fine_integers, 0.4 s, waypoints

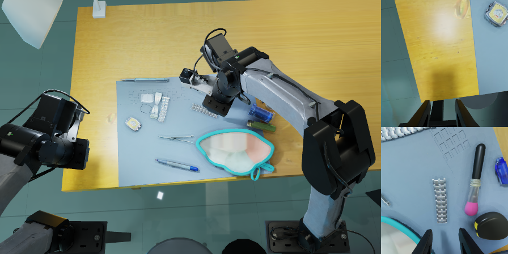R 345 -76 58, 9 17 -98, 90 -43 1, 35. L 190 265 102, 18 -2 -98, -10 -99 0, 33. Camera 2 0 839, 33 -1 -94, 0 -100 1
34456,-7625,5834,-25631,-16269,-2524,3498,19010,26466,10234,31148,-1590,2892,3329

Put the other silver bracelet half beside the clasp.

34761,-6120,4740,-25103,-16836,-2274,3491,17718,27498,10563,31095,-1847,2807,3360
